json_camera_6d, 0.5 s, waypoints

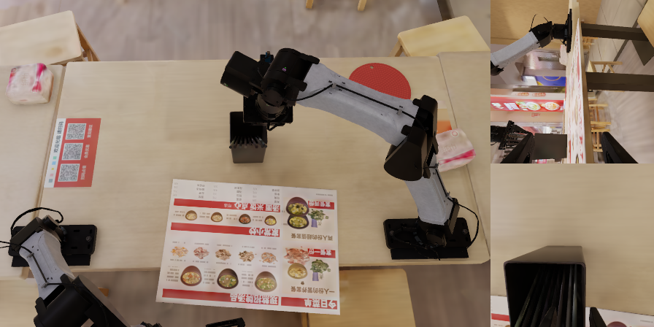R 41 -105 880, -8 13 99, 100 1 8, 29. L -14 355 848, 84 -48 23, 1 45 89, 60. Camera 940, 0 -38 -93
{"right": {"position": [0.041, -0.105, 0.880], "rotation": [0.000, -0.992, 0.129, 0.997, 0.010, 0.078], "gripper": 0.029}, "left": {"position": [-0.014, 0.355, 0.848], "rotation": [0.535, 0.752, -0.386, 0.014, 0.449, 0.893], "gripper": 0.060}}

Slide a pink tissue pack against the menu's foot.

{"right": {"position": [0.092, -0.098, 0.861], "rotation": [-0.084, -0.988, 0.127, 0.994, -0.075, 0.078], "gripper": 0.037}, "left": {"position": [-0.013, 0.338, 0.875], "rotation": [0.621, 0.730, -0.287, -0.007, 0.371, 0.929], "gripper": 0.046}}
